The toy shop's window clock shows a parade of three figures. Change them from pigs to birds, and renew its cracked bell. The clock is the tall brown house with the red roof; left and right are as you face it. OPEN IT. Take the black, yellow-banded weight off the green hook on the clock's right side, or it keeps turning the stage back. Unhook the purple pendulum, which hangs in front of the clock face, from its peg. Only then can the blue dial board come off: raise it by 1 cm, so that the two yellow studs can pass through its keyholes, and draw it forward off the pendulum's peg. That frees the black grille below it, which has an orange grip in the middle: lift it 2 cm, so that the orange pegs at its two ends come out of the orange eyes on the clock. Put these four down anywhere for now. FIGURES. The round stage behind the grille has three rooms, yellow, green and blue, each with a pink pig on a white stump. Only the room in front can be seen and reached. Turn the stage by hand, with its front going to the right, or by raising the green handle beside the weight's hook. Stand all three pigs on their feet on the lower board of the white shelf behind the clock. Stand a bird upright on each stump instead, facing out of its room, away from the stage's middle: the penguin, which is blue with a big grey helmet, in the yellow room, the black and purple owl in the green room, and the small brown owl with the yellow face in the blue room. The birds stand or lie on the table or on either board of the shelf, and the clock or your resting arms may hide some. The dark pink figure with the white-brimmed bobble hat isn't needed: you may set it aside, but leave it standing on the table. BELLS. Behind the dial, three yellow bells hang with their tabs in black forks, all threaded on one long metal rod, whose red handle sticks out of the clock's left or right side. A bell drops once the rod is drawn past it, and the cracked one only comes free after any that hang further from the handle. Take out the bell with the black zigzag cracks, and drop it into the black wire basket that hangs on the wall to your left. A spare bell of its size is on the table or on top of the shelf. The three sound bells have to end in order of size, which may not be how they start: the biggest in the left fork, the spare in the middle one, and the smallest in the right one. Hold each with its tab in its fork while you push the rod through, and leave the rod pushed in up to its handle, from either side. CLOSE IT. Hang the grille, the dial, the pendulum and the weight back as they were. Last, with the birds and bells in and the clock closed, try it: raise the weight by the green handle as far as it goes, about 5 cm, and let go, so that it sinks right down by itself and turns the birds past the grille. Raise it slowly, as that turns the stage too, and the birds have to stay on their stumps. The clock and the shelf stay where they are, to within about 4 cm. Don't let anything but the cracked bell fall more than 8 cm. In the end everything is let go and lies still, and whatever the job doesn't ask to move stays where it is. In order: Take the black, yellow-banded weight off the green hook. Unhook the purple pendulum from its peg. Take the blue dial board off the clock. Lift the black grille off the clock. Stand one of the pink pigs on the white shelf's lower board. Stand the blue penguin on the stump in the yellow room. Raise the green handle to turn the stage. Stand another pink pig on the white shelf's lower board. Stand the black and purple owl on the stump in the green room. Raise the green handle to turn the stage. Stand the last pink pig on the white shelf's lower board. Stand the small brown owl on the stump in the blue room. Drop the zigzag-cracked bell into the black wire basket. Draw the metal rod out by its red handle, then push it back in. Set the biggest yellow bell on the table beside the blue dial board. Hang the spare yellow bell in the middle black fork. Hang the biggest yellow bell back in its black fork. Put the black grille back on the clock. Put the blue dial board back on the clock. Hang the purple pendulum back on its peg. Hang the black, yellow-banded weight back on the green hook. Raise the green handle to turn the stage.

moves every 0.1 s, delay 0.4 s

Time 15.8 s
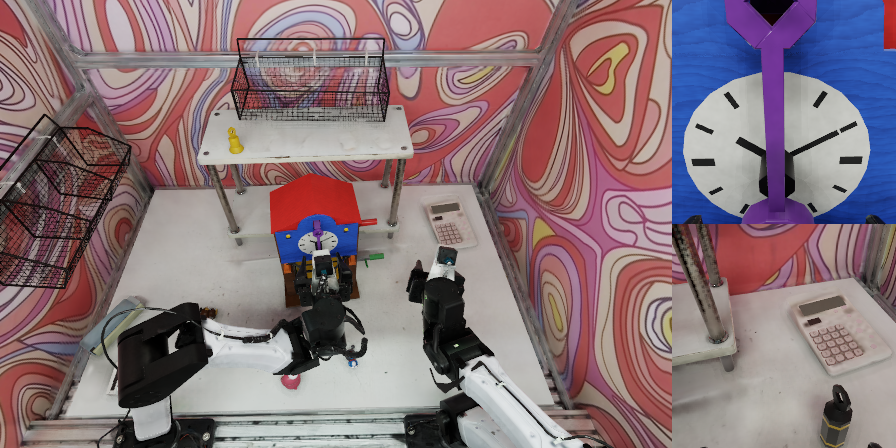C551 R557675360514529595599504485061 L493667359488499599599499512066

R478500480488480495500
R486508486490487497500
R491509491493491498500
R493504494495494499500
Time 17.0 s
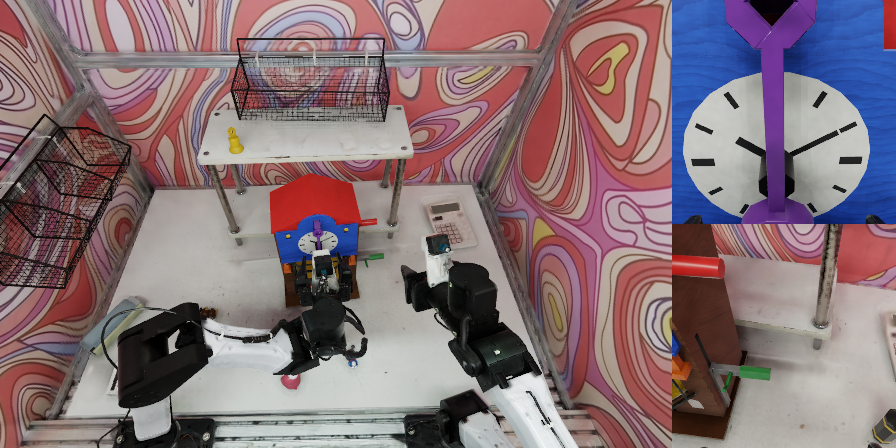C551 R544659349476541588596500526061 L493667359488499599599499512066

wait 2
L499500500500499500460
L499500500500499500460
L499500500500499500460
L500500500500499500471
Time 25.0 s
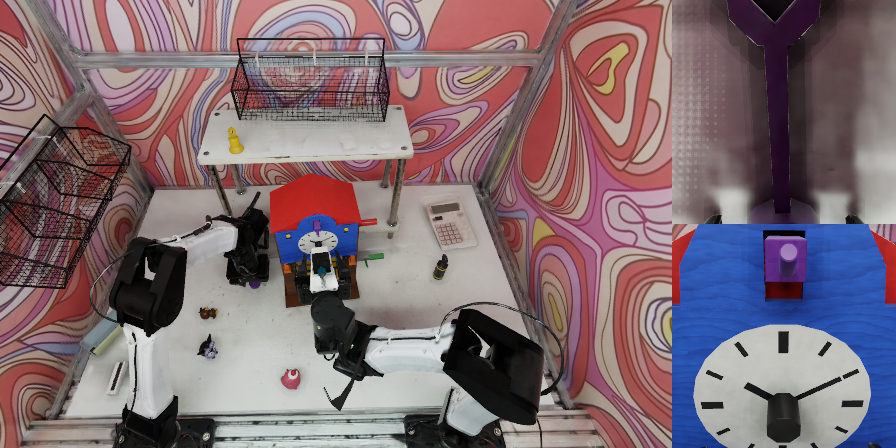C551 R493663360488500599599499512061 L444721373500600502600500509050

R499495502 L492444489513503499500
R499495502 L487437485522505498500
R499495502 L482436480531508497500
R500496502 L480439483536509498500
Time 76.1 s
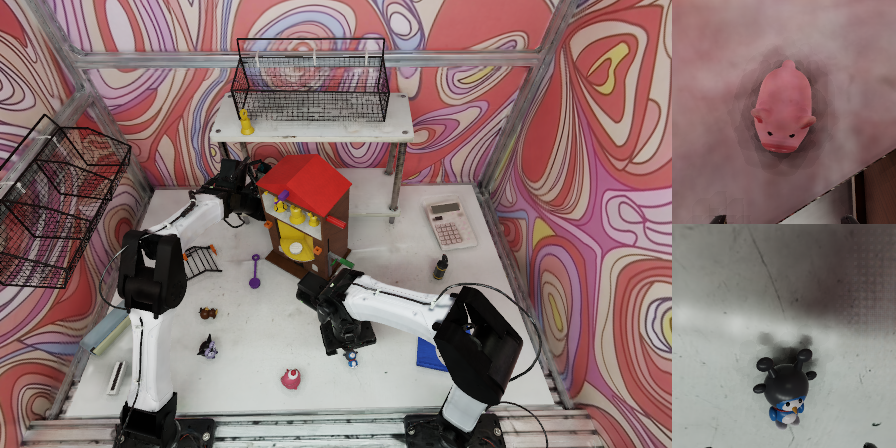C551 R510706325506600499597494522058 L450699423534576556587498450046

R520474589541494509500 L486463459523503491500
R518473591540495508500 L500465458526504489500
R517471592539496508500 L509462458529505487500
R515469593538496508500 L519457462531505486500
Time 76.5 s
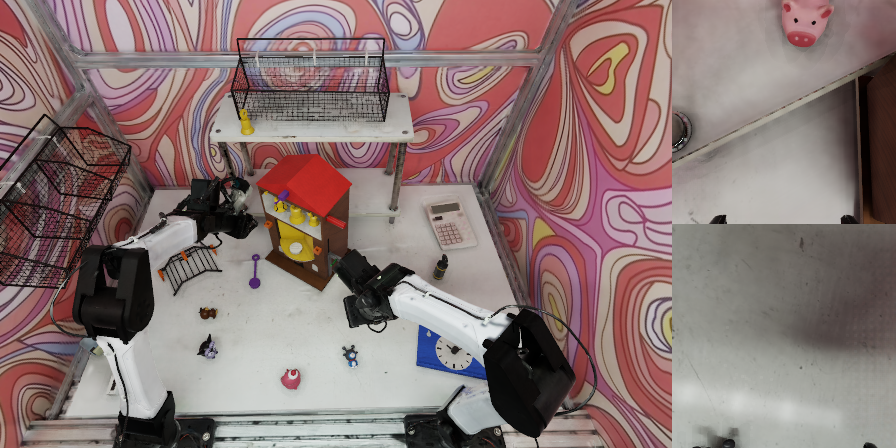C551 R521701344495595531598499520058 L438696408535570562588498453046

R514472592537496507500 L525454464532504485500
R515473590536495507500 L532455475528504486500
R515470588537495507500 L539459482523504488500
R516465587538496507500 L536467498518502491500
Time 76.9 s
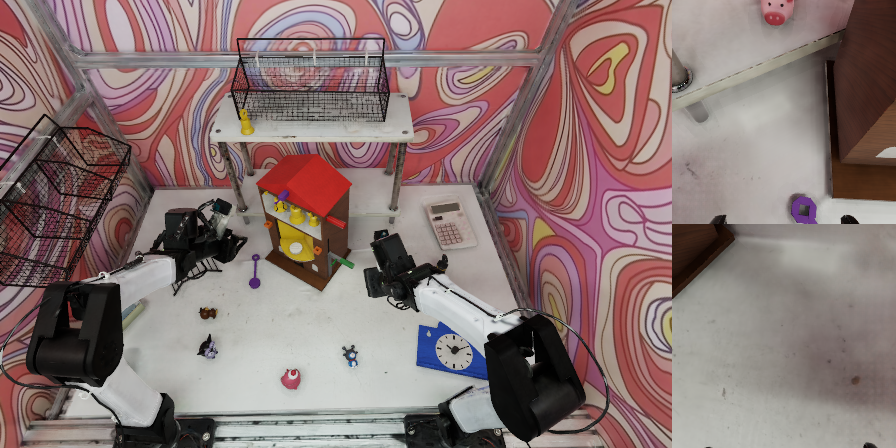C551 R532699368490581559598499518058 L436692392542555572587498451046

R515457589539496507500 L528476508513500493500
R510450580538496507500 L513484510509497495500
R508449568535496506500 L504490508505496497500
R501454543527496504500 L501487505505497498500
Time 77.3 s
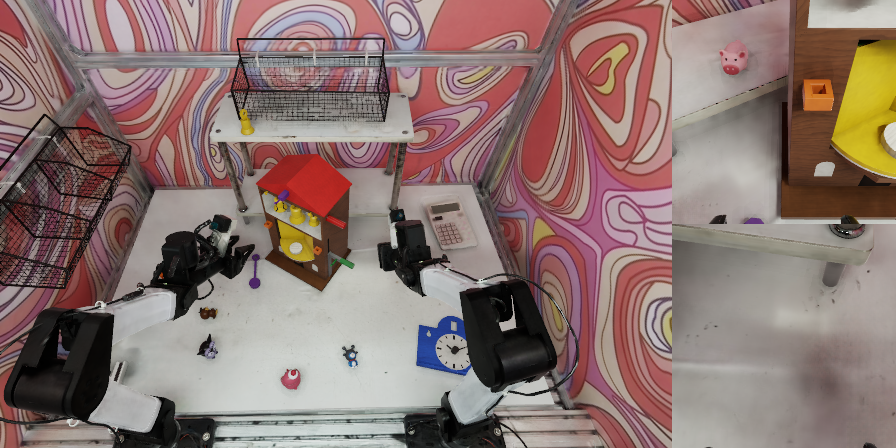C551 R541701392489564576599499516058 L445686383551535579584499446046

R496461526520496502500 L502485503506498498500
R494467514515496501500 L502485502505498498500
R495472511512497501500 L503487501505499498500
R496476510510497501500 L502489501504499498500
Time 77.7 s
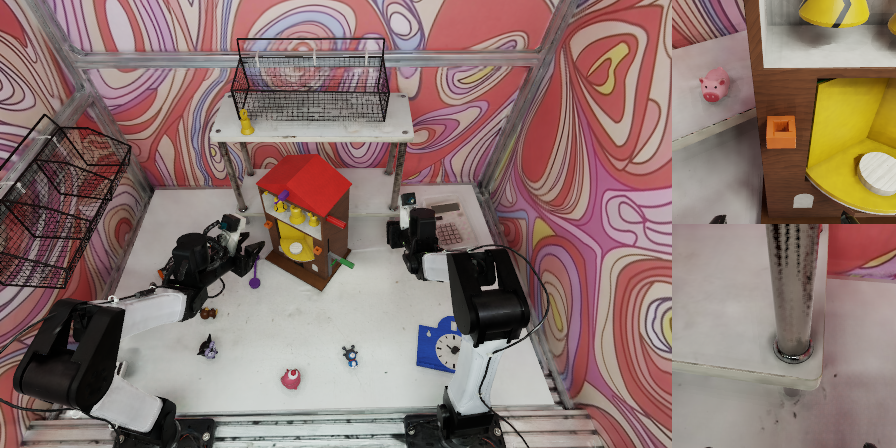C551 R547698413487544589599500515058 L450684385552530580584499445046

R496478509509498501500 L501491500503499499500
R497481508508498501500 L500494500
R498487505506499500500 L500496499
R499494503 L500496499
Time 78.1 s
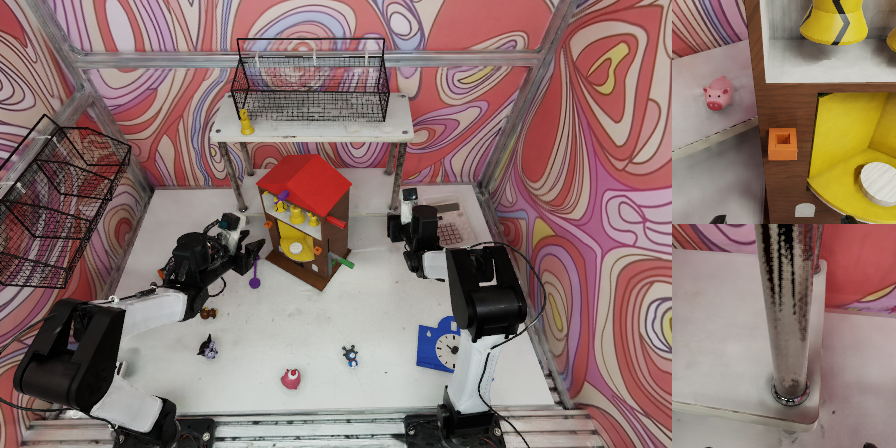C551 R547695416485537592599500516058 L450683386552527581584500446046

L500497499
hold
R501502500
R501502499
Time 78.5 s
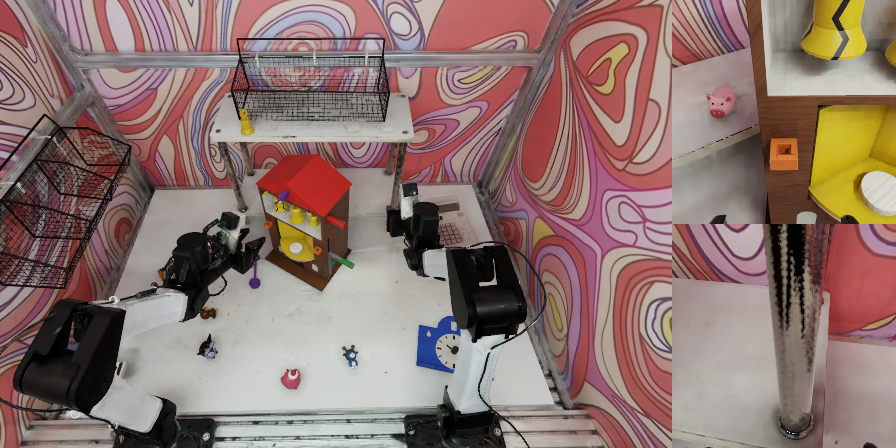C551 R546690418483530594598500518058 L451681386551525582585500447046

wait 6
L505503506
L510505513
L512507518
L511510520
L508511518
L507508518
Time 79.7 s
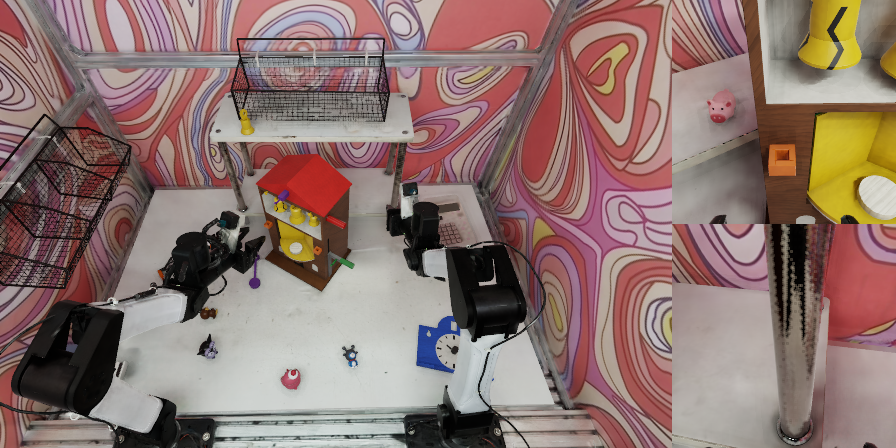C551 R546689418483529594598499518058 L451680386552524582585501447046

L507507518
L508507518
L505506513
L503505509
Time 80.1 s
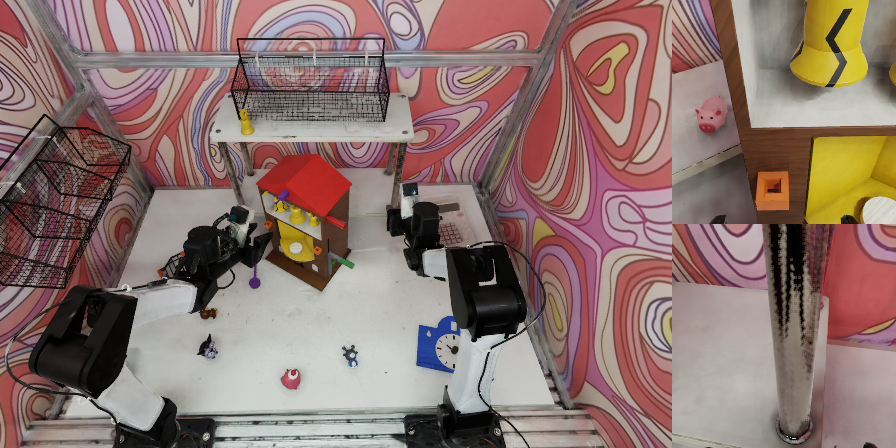C551 R546689418483530594598499518058 L455682391552525581584501446046

L500505505
L500505505
L500506505
L500506504
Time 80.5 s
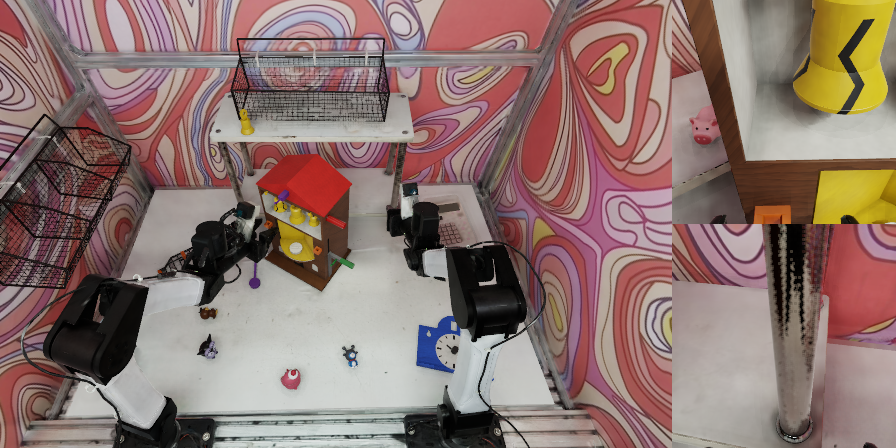C551 R546690418483530594598499518058 L458683395552525582584501446046

L500505503
L500503502
hold
hold
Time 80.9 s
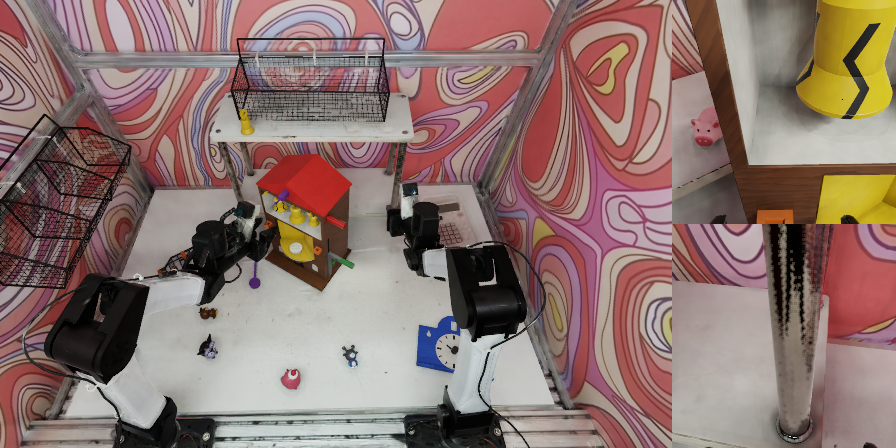C551 R546690418483530594598499518058 L458683395552525582584501446046

hold
hold
L500500500499500499460
L500500500499500499460
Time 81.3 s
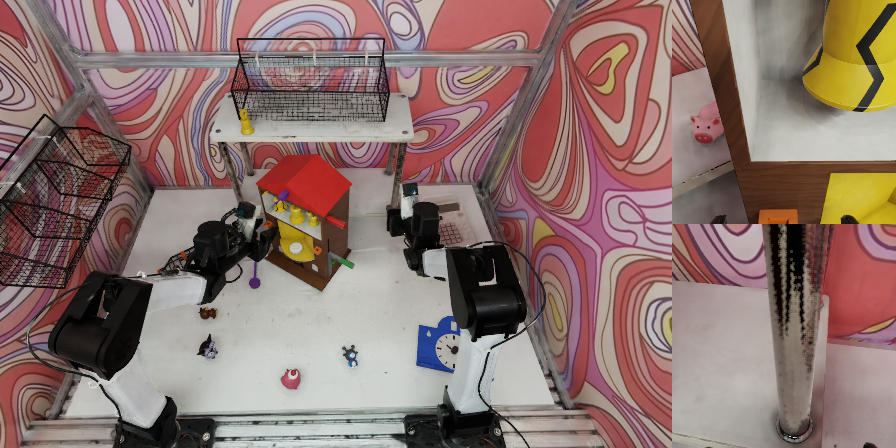C551 R546690418483530594598499518058 L458684396551525582585500447046

L500500500500500500476
L501501499500501500485
L500501499500501500485
L501501499500501500485
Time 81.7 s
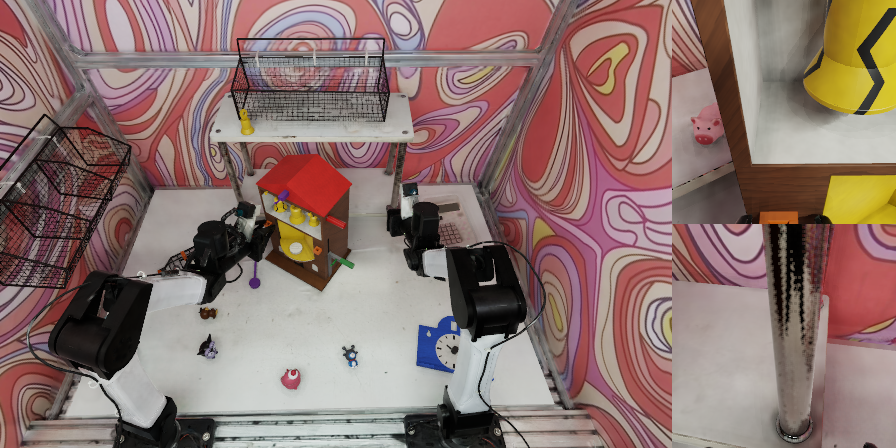C551 R546690418483530594598499518058 L457684396551525582585500447020

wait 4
L501501496500499500490
L501501492500497500490
L502501489499495499490
L502500486499494499490
L502501483499493499490
L502501482499493499490
L502501481499493500490
L502501481499493500490
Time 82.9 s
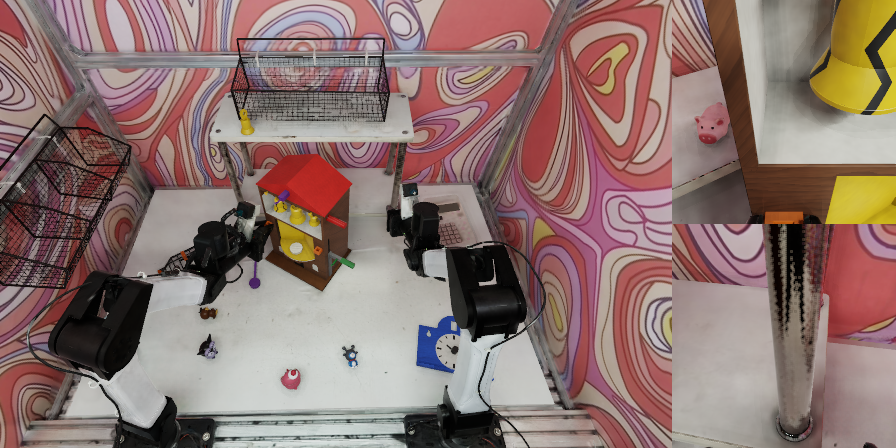C551 R546690418483530594598499518058 L457684396550524583586500449016

L502501480499493500490
L502501480499493500490
L503501480499494500490
L503501481499494500490
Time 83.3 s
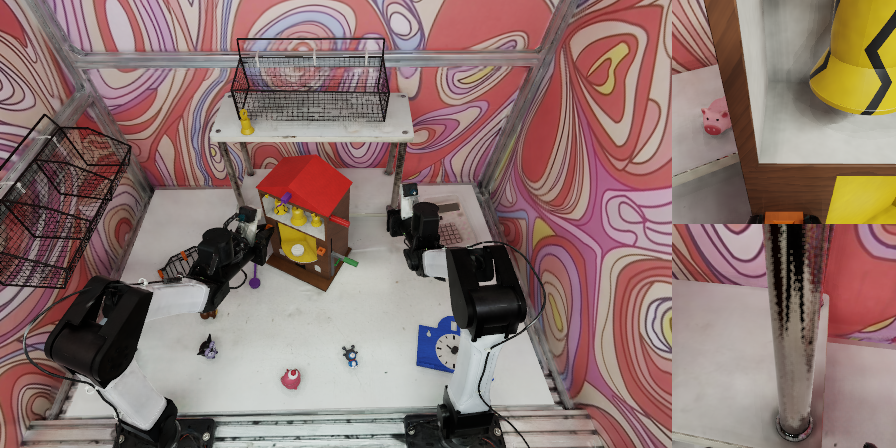C551 R546690418483530594598499518058 L458684393544524587589500455016

L503501481499494500490
L503501480499494500490
L503501480499494500490
L503501480499494500490
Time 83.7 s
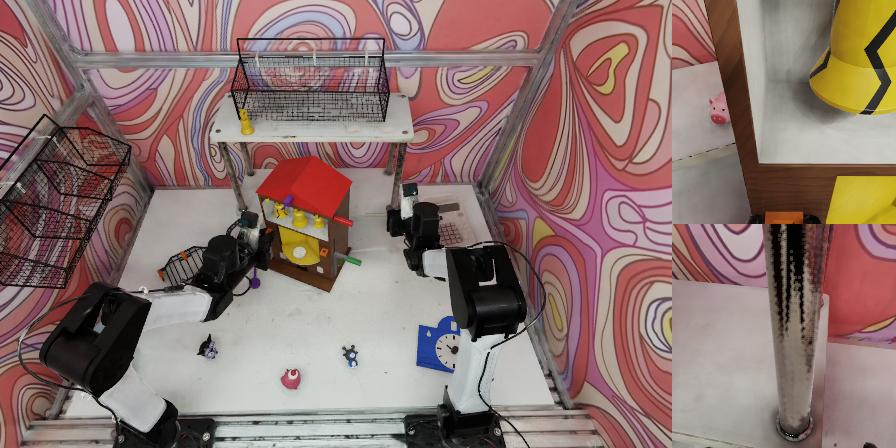C551 R546690418483530594598499518058 L459684390537524590592500462016

L503501481499494500490
L503501480499494500490
L503501480499495500490
L504501480499495500490
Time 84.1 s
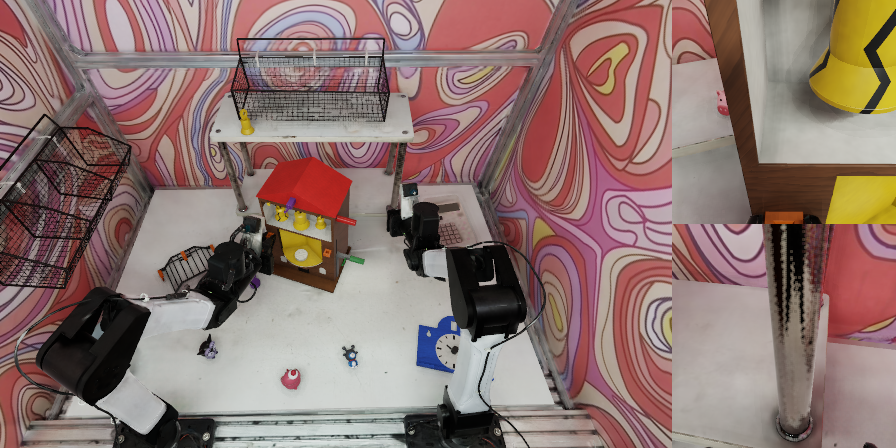C551 R546690418483530594598499518058 L459684386530524592595500469016

L504501481499495500490
L504501480499495500490
L504501481498495500490
L504501481498496500490
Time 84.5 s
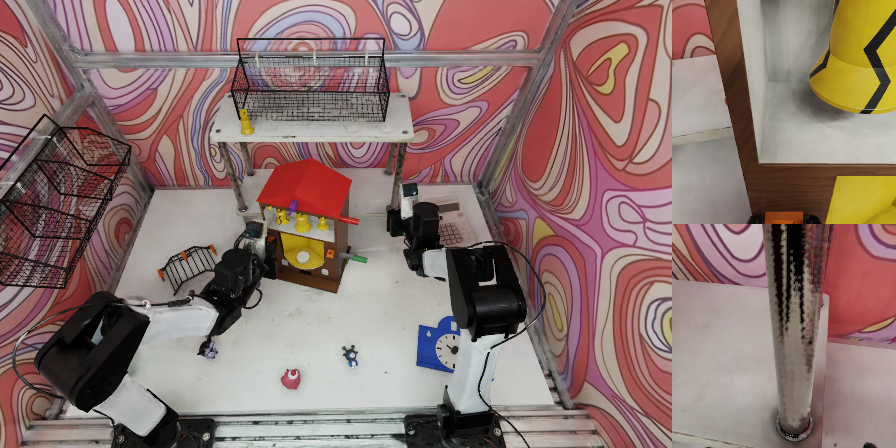C551 R546690418483530594598499518058 L460684383524524594597500475016

L503501483499497500490
L503501484499497500490
L504501483499497500490
L504501484
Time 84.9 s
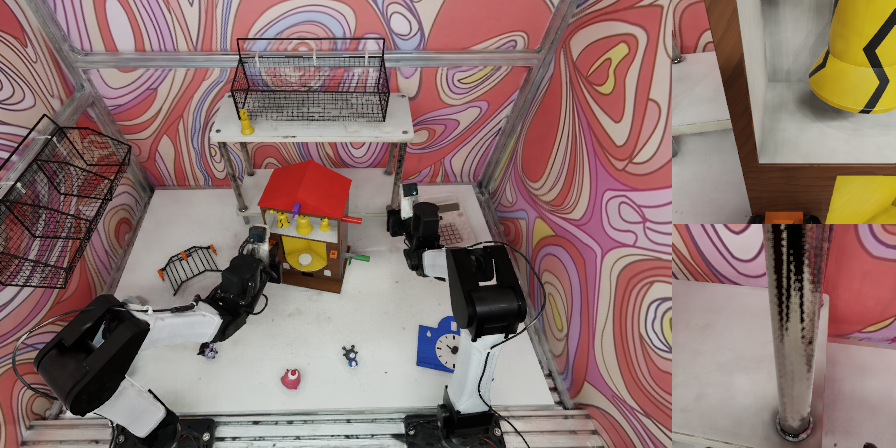C551 R546690418483530594598499518058 L462684380518524595598500482016

L503501486
L502501489
L502501489
L502501489
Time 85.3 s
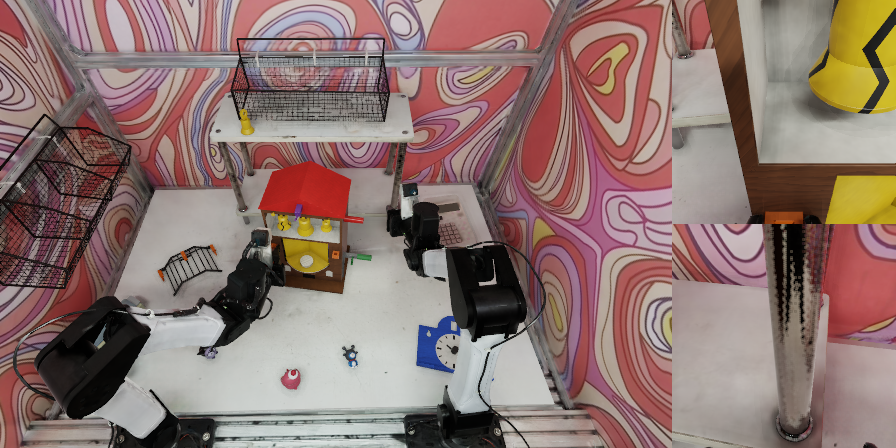C551 R546690418483530594598499518058 L463684378513524596599500487016

L502501489
L502501489
L502501489
L502501489
L504501487498500500490
L505501484498499500490
L506501481498498500490
L507501481498497500490
L507501481498497500490
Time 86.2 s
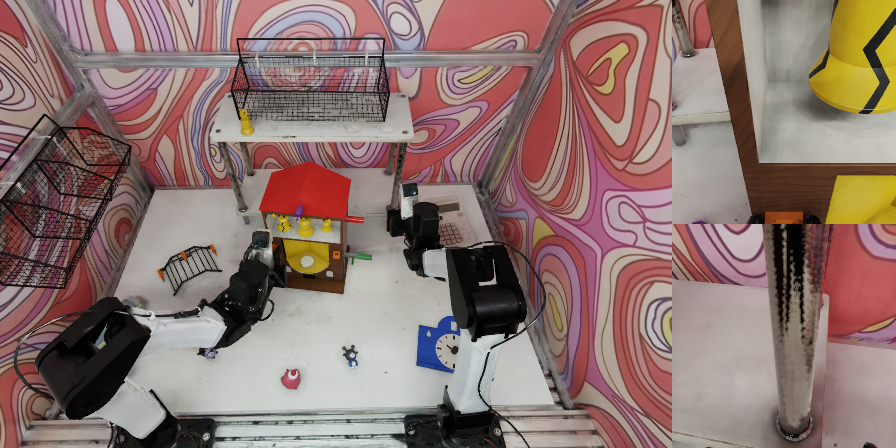C551 R546690418483530594598499518058 L463684377512524596599500488016

L508501482498498500490
L508501482498498500490
L509501482498498500490
L510501482498498500490
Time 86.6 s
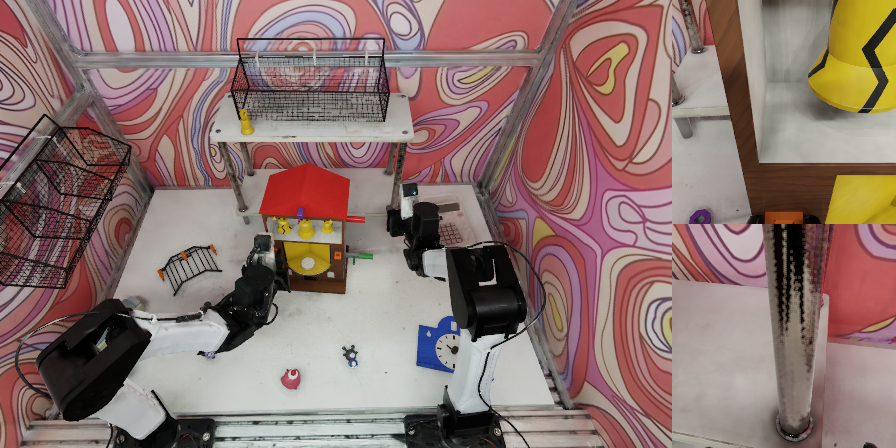C551 R546690418483530594598499518058 L464684375507524597600500493016

L510501482498498500490
L511501483
L512501483498499500490
L513501483498499500490
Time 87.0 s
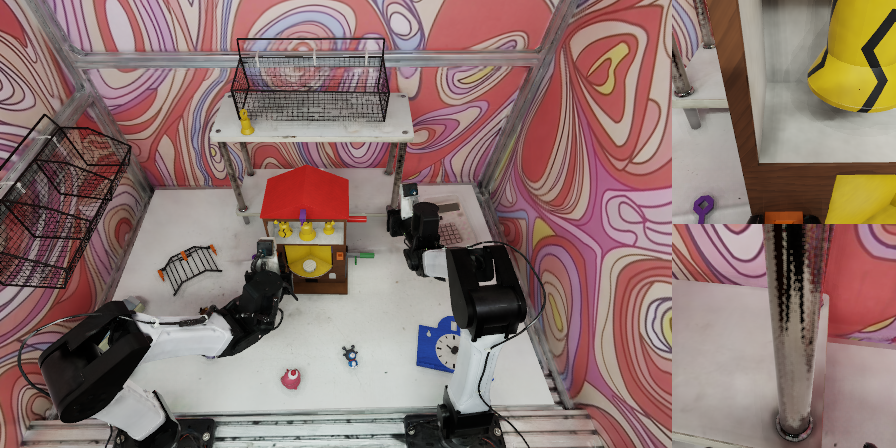C551 R546690418483530594598499518058 L465684372501523597600500499016

L514501483498499500490
L515501484499499500490
L515501484499499500490
L516501484
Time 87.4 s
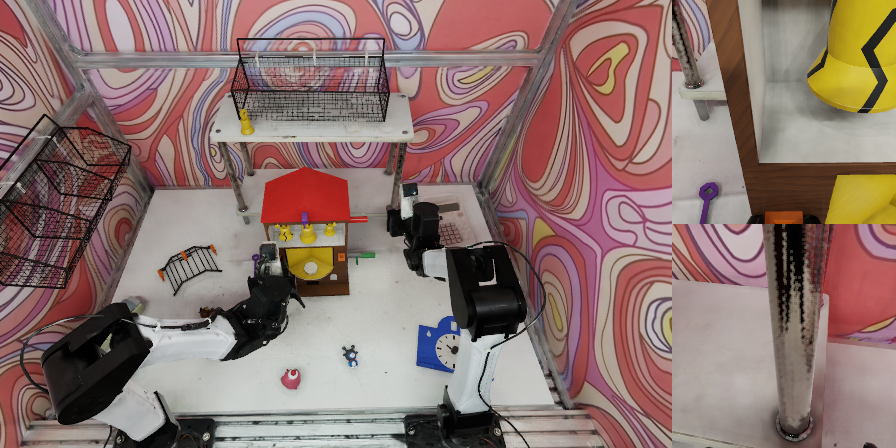C551 R546690418483530594598499518058 L466684369496524597600500504016

L516501484498500500490
L516501484498500500490
L517501484498500500490
L516501486
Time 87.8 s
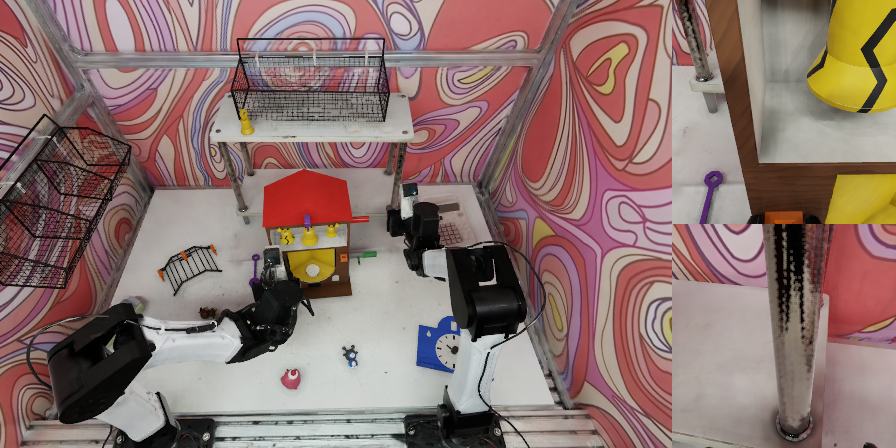C551 R546690418483530594598499518058 L467684366490524597600500510016

L516501487499502500490
L517501486499502500490
L516501487498503500490
L515501488498504500490
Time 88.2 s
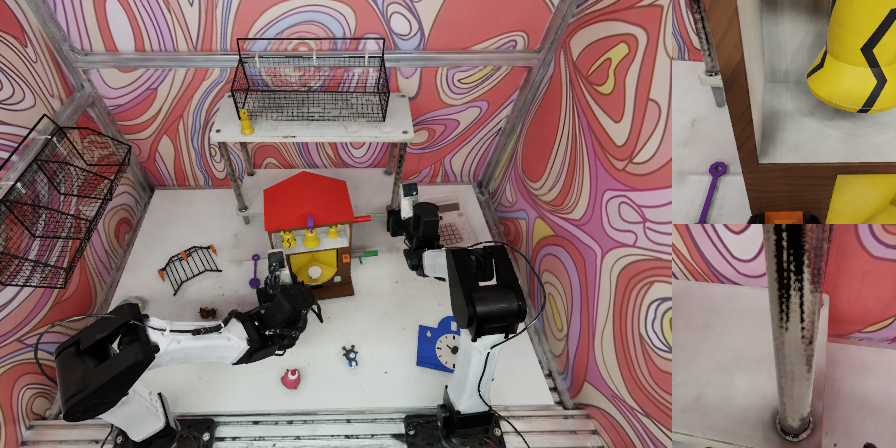C551 R546690418483530594598499518058 L469684364485524596599500515016

L514501490498505500490
L514500491498505500490
L514501491498506500490
L514501491498506500490
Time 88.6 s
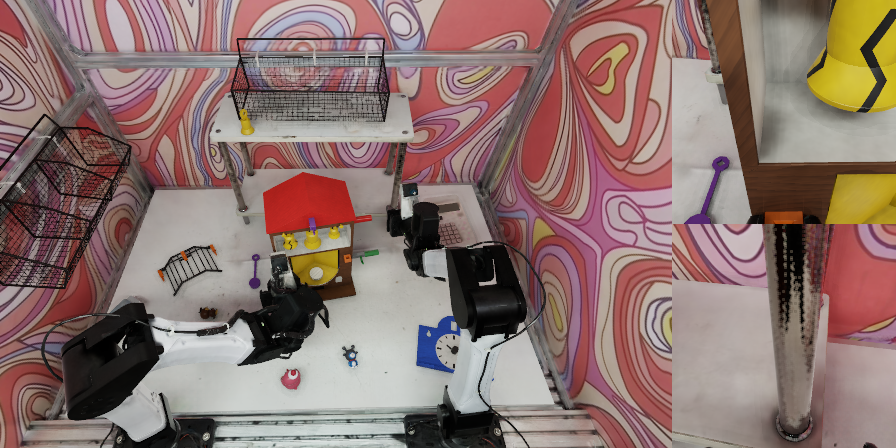C551 R546690418483530594598499518058 L470684362482523596598500519016

L513501491498506500490
L513501491498506500490
L513501492498506500490
L511501493498505500490
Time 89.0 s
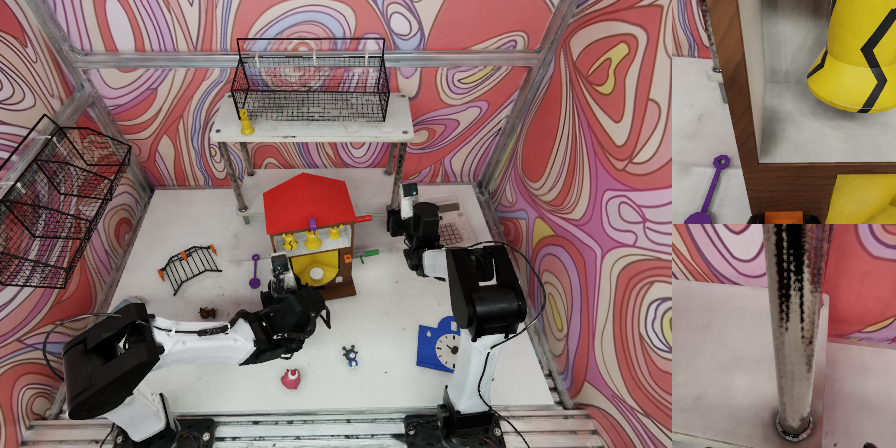C551 R546690418483530594598499518058 L470684362481523595598500519016

L508501495499503500490
L506501497499501500490
L503501498500500500490
L503501498500500500529
L503501498500500500529
L503501498499500500523
L499502499
L497503499
L495505498498500504500
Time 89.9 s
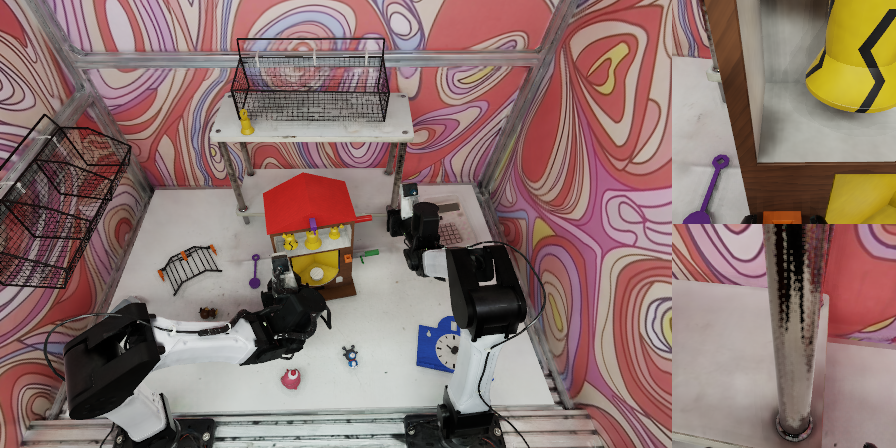C551 R546690418483530594598499518058 L471684362482523596598499519032

L496506498498500504500
L496505498499500504500
L498502489499500503500
L500499479
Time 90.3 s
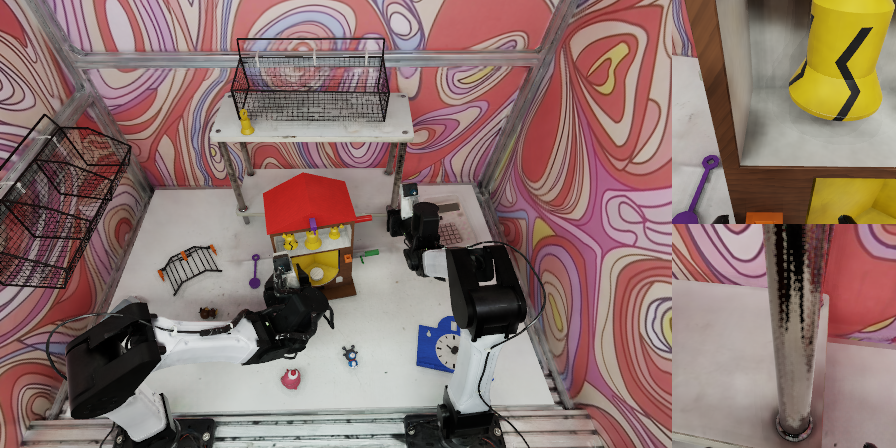C551 R546690418483530594598499518058 L472683362482523596598496519044

L499495471
L494488468
L472477478502498500500
L453471488502498501500
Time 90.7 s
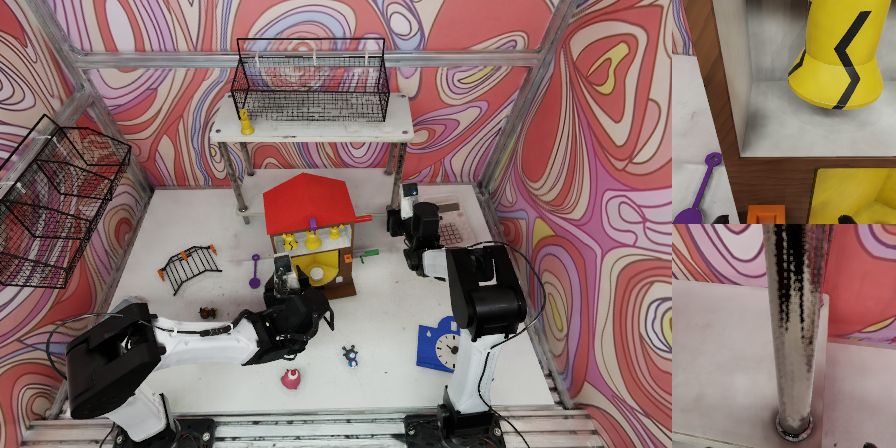C551 R546690418483530594598499518058 L472684360483524596598499518044

L438472503502499502500
L434477515501501504500
L445489534500506504500
L459496547499511503500
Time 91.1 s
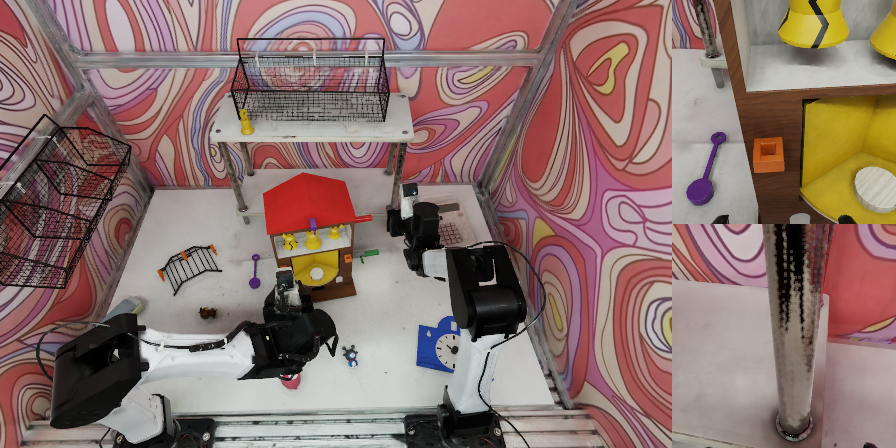C551 R546690418483530594598499518058 L471682351486525596599501514044

L475503561500516502516
L488506569501520500516
L496509574502523499508
L500506576503524498500
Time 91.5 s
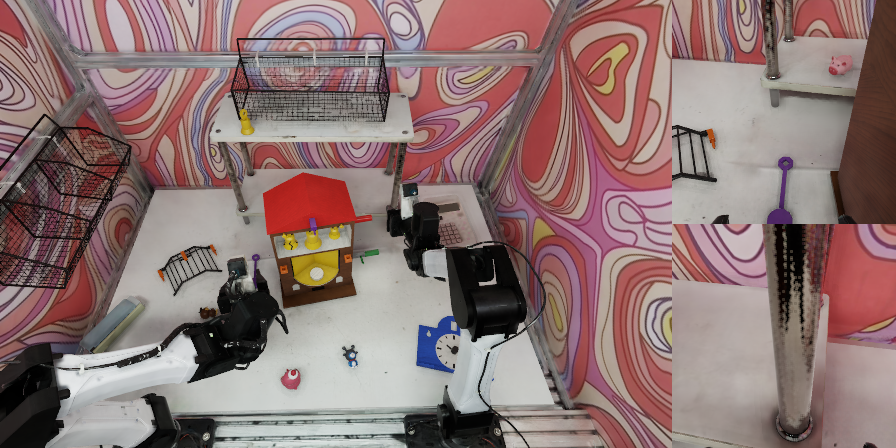C551 R546690418483530594598499518058 L448677357480525595598503520044

L502494579507524495500
L501487581510523494500
L499489579510522495500
L496492576508521496500
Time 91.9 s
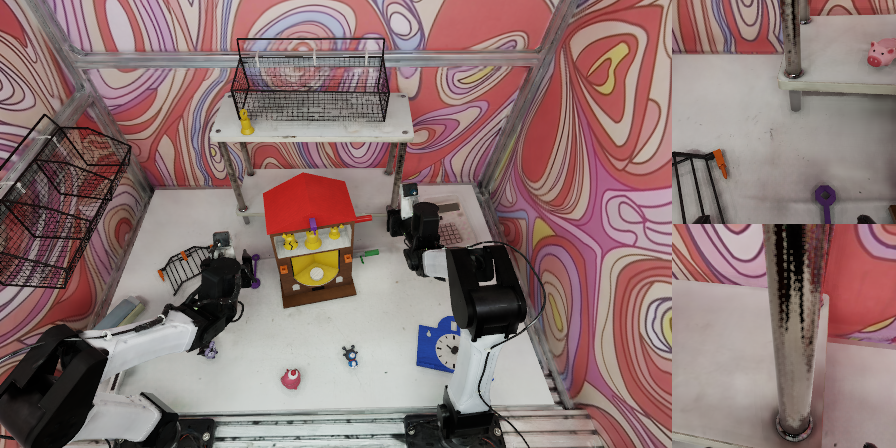C551 R546690418483530594598499518058 L435687378486534593599507513059

L498492564508519497500
L499490552507516498500
L504489530507513499500
L507487515506510500500
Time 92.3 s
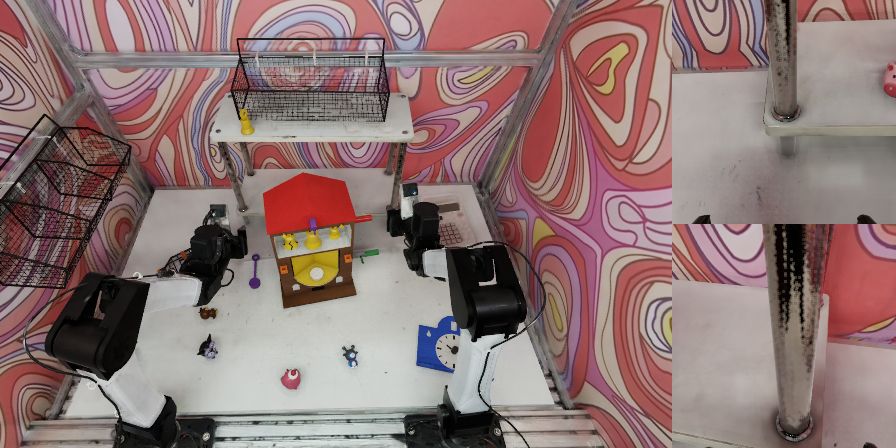C551 R546690418483530594598499518058 L430692403500536593600502499059

L506489505505507500500
L504488504505505500500
L502488504505503501500
L501489505505503501500
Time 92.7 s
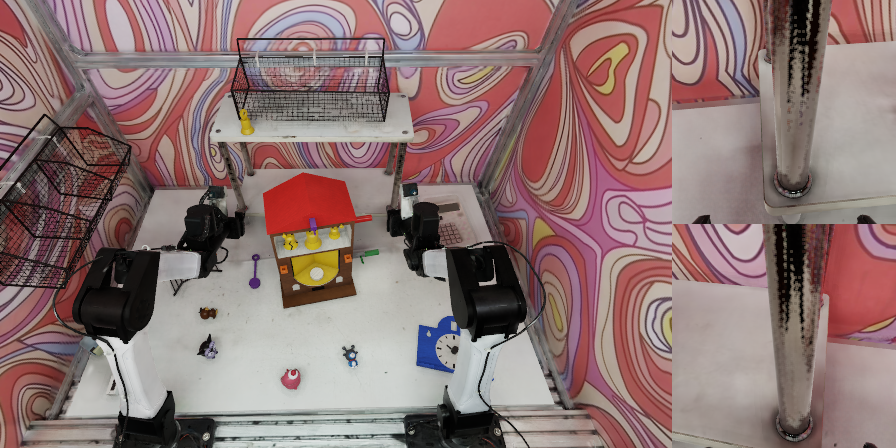C551 R546690418483530594598499518058 L428694418511534593599499488059

L500489505505502501500
L499490504504501500500
L499493503503500500500
L499497501
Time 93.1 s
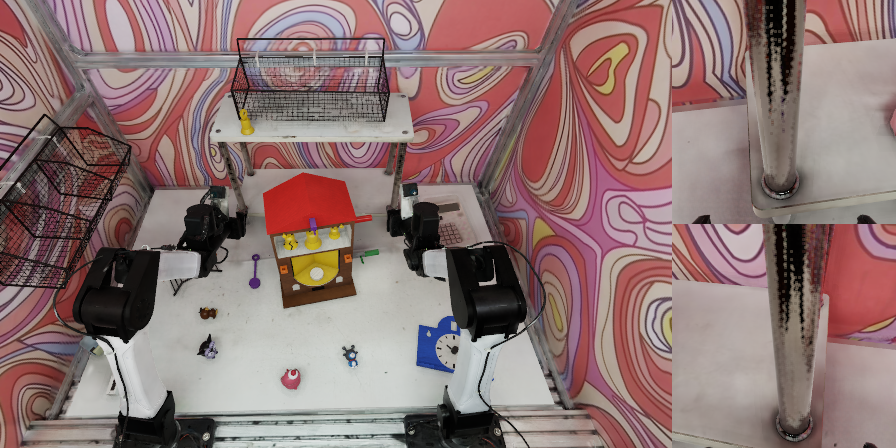C551 R546690418483530594598499518058 L429694418515534593599499485059

hold
hold
hold
hold
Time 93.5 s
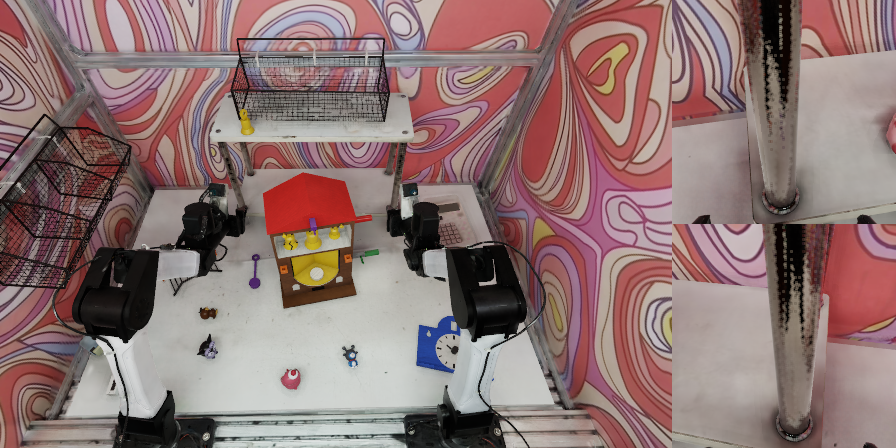C551 R546690418483530594598499518058 L429691419516530594599500483059

hold
R499503509 L501504508
R498506517 L502507517
R497508526 L503509524
R497516531498500500500 L504511524
R497523529496500500500 L504512523
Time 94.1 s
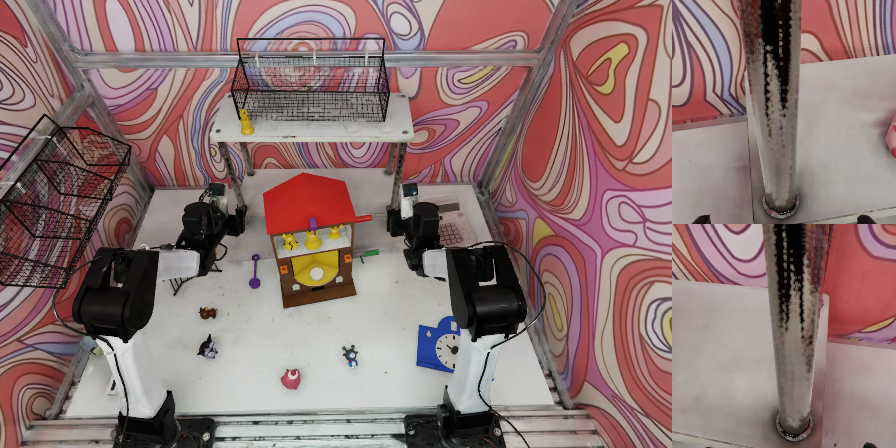C551 R546690418483530594598499518058 L429691420516529594599500483059

R497526527495500500500 L504512523
R498522519495500500500 L504511514
R498519511496500500500 L503510505497500500500
R499517504496500500500 L502509498496500500500
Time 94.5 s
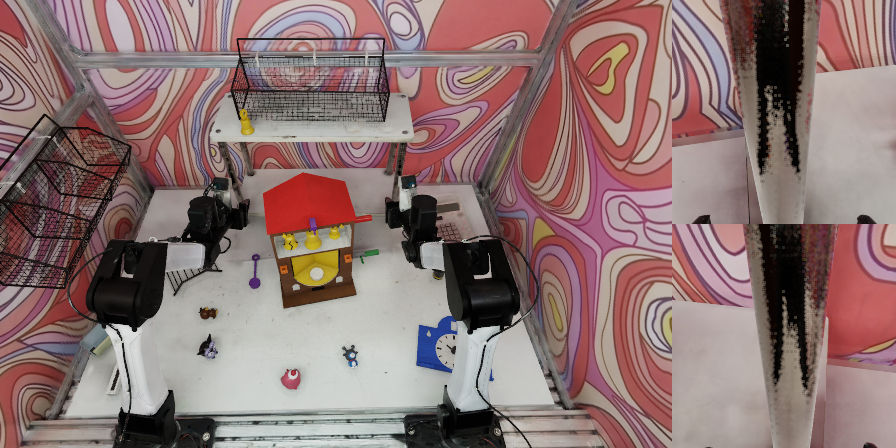C551 R546688425483527595598499518058 L430692427516528595599500483059

R499516503496500500500 L502507498497500500500
R499516503496500500500 L502507498497500500500
R499516503496500500500 L502507498497500500500
R499514503497500500500 L502506498
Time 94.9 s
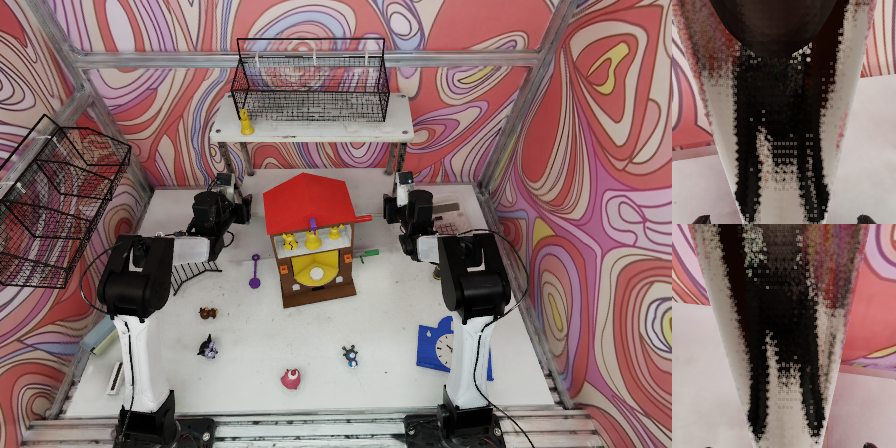C551 R545690430483528595598499518058 L430693433516527595599500483059

R499510502 L502505498
R499504501 L501504499
L500502499
hold
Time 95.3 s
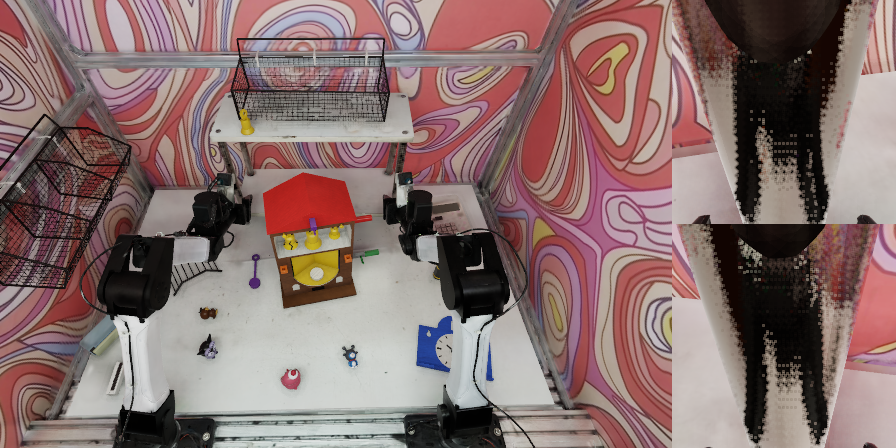C551 R545692431483530594598499518058 L430694432516528595599500483059

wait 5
R499501500502500501500 L500501499502500499500
R500501499505500501500 L500501498505500499500
R500501499508500502500 L500501497508500498500
R500500497510500502500 L500500497510500498500
R500500496508500502460 L500496499510500498460
R500497497506500502460 L500491501508500498460
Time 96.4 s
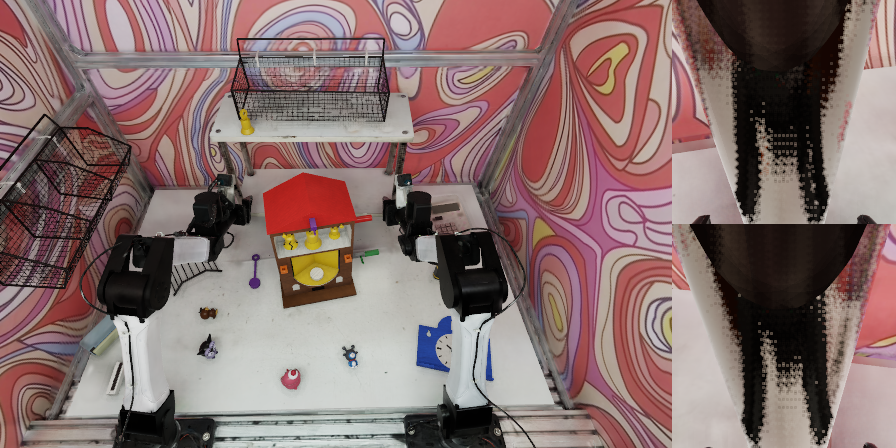C551 R545694431483530594598499518058 L430695432516529594599500483059

R500495498505500501473 L500488502507500498472
R500495498504499501492 L500488501506500498491
R500495498504499501492 L500488501506500499491
R500495498504499501492 L500488501505500499492
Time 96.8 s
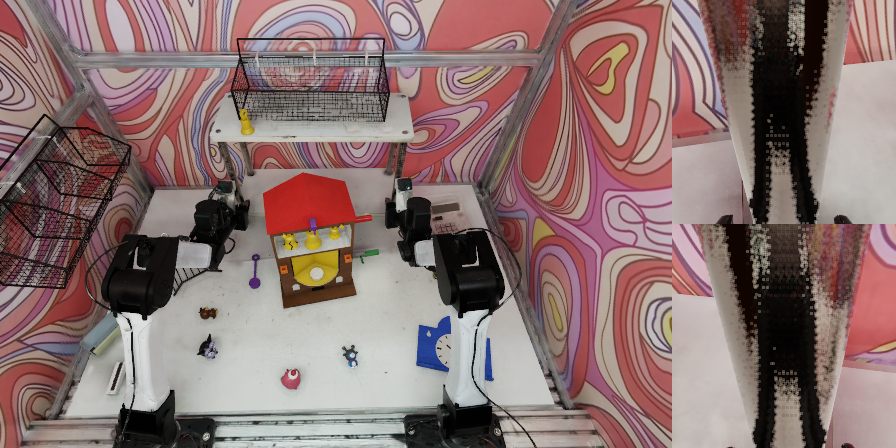C551 R545695431483525595598499518030 L430698431516525595599500483031

R500495498503499501490 L500488502505500500490
R500495498503499502490 L500489502505500500490
R499496498 L500489502504500500490
R499495499 L500489502504500500490
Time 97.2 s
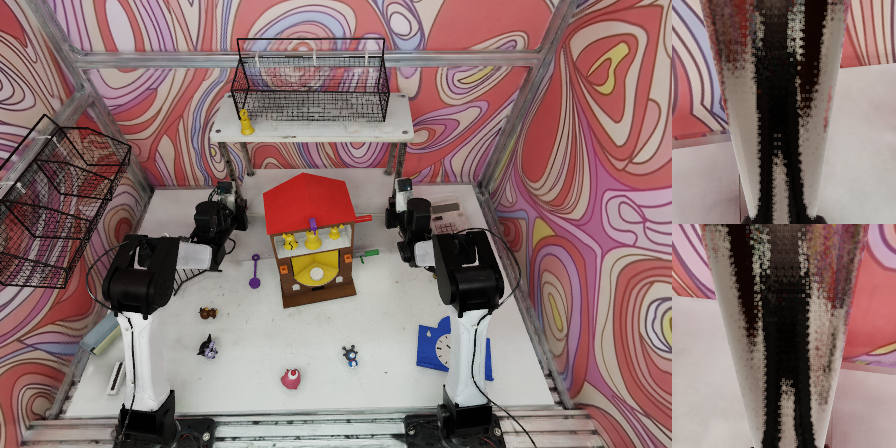C551 R545695431483524596598499518021 L430698431517524596599499483021

R499495499 L500489502504499500490
R499496499 L500489502504499500490
R499496499 L500490502504499500490
R499496500 L498490503503499500490
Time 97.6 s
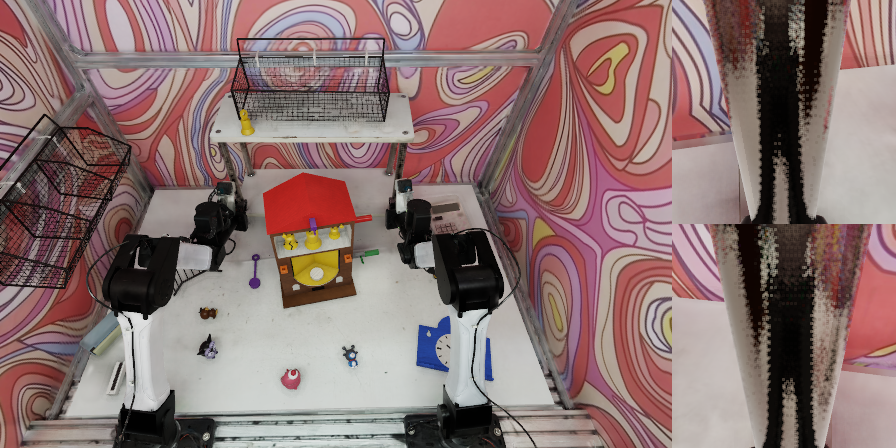C551 R545695430483523596598498518020 L431698431517523596598499483021

R499496500 L498490503503499500490
R499496500 L499490503503499500490
R499496500 L500490502503499500490
R499496500 L499490502503499500490
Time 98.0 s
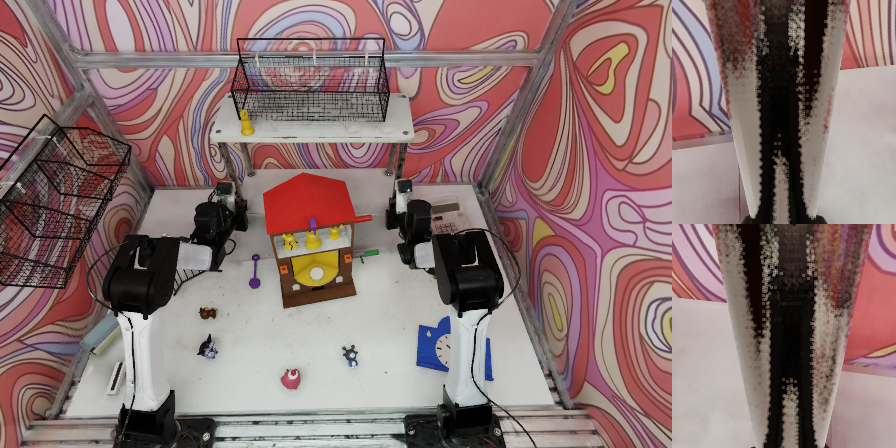C551 R545695430483522596598498518020 L431698431517523596598499483021

R499496500 L498491503503499500490
R499496500 L498491503503499500490
R499496500 L499491502503499500490
R499496499 L499491502503499500490
R499496499 L499491501503499500490
R498496497 L498492499
R498496496 L498492497
R497496495 L497492494
R497496493 L497492492
